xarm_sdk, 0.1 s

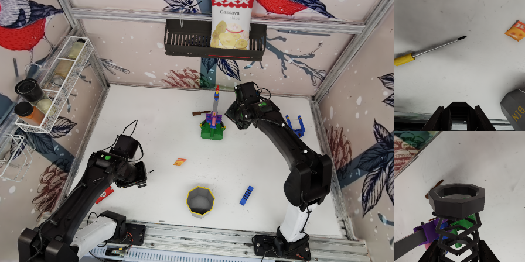R 453 -104 186, 50 21 -84, -39 -82 -43, 39. L 178 237 125, 15 -18 -97, 31 -92 22, 31. Camera -92 14 935, 53 3 -85, 8 -100 1
right.set_servo_cartesian([452.9, -104.4, 186.1, -152.9, -18.8, -34.7])
right.set_gripper_position(369)
left.set_servo_cartesian([178.2, 236.9, 124.8, 167.4, -4.9, 19.9])
left.set_gripper_position(298)

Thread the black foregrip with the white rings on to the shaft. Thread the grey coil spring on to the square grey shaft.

right.set_servo_cartesian([441.2, -97.1, 234.2, -146.6, -28.8, -35.2])
right.set_gripper_position(0)
left.set_servo_cartesian([205.1, 232.9, 156.2, 163.6, -15.8, 14.5])
left.set_gripper_position(0)
